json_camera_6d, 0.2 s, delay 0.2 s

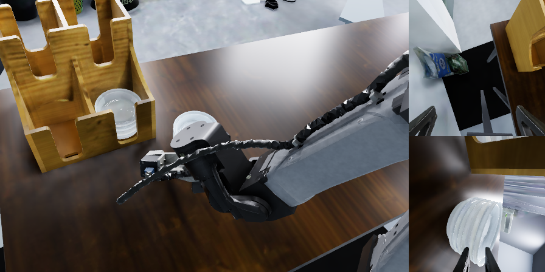R -8 19 647, -22 -32 92, 0 -94 -33, 20. L -443 -80 333, -21 21 95, 97 -8 24, 93. Camera 554, 10 -66 -75
{"right": {"position": [-0.008, 0.019, 0.647], "rotation": [-0.976, 0.073, -0.203, -0.002, -0.944, -0.330], "gripper": 0.020}, "left": {"position": [-0.443, -0.080, 0.333], "rotation": [-0.123, -0.974, 0.190, 0.969, -0.076, 0.235], "gripper": 0.093}}

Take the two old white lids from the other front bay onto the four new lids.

{"right": {"position": [-0.005, 0.030, 0.628], "rotation": [-0.975, 0.098, -0.197, -0.026, -0.941, -0.337], "gripper": 0.019}, "left": {"position": [-0.443, -0.080, 0.333], "rotation": [-0.122, -0.974, 0.191, 0.969, -0.076, 0.235], "gripper": 0.093}}
